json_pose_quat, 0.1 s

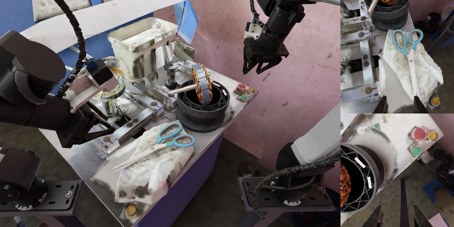R 292 -269 182, 22 7 -97, 9 -99 -5, 39. L 71 110 198, 39 -57 -72, -83 -56 0, 33. Camera -204 -16 506, 70 -2 -71, -2 -100 1
{"right": {"position": [0.292, -0.269, 0.182], "rotation": [0.028, -0.992, -0.042, -0.112], "gripper": 0.039}, "left": {"position": [0.071, 0.110, 0.198], "rotation": [0.174, 0.821, -0.433, 0.329], "gripper": 0.033}}

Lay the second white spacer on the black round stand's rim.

{"right": {"position": [0.290, -0.269, 0.196], "rotation": [0.038, -0.991, -0.059, -0.116], "gripper": 0.040}, "left": {"gripper": 0.034}}
